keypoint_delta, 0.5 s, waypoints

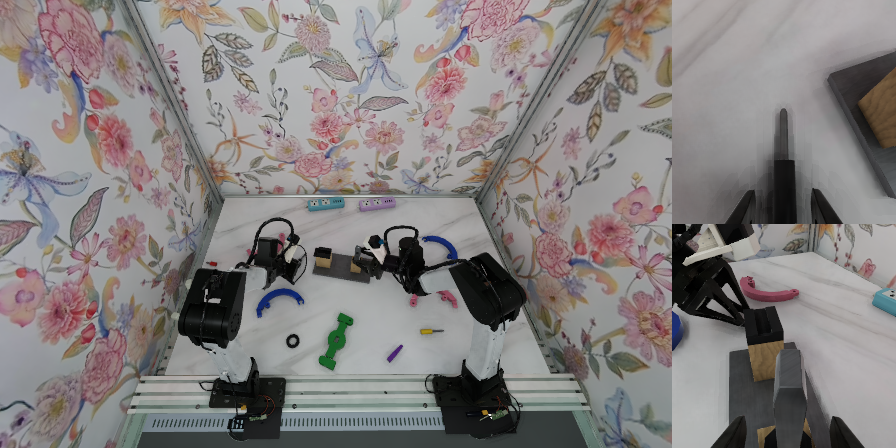R 81 798 511, -87 26 41, 42 -1 91, 47. L -144 862 526, 37 71 60, 86 -1 -51, 30. Camera 892, 0 77 63, 100 0 0

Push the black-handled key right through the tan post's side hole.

R500500500498500496502500504 L503517505496499503504498498
